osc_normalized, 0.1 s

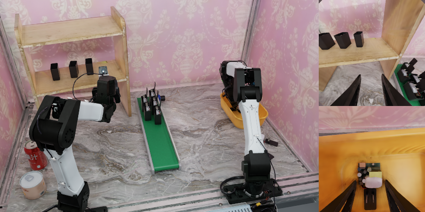R 477 -460 19, -3 -41 -91, -100 5 2, 64. L 436 171 224, 98 3 -21, 3 -100 -1, 46. Camera -587 152 852, 80 -16 -58, -20 -98 0

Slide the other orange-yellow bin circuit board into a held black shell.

[-0.001, 0.000, -0.010, 0.004, 0.004, -0.001, -0.34, 0.038, 0.070, 0.031, -0.001, -0.005, 0.006, 0.02]
